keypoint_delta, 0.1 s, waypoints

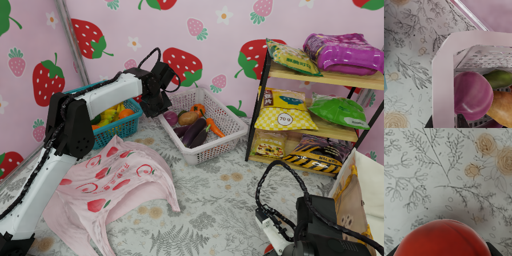R 200 566 221, -1 92 38, 89 -17 43, 71. L -131 520 733, -2 83 55, 87 -26 43, 18. Camera 615, 0 63 78, 100 0 0

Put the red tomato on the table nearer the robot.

R498517498507495508481502500 L501500501495502497504498502
